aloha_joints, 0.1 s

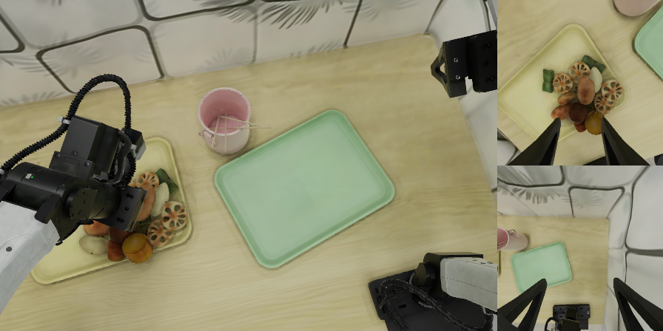R joints -14 78 99 -83 -5 -12, 282 -371 305, 48 -2 -88, -1 -100 2, 94. L joints -31 88 67 -57 0 4, 266 163 108, 18 -10 -98, -57 -82 -2, 55. Camera 57 -3 797, 30 -8 -95, -25 -97 0
[-0.539, 1.536, 1.161, -0.996, -0.006, 0.071, 0.58, -0.239, 1.361, 1.726, -1.445, -0.095, -0.203, 1.00]

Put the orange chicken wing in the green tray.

[-0.551, 1.555, 1.132, -0.960, 0.014, 0.080, 0.57, -0.239, 1.361, 1.726, -1.445, -0.095, -0.203, 1.00]
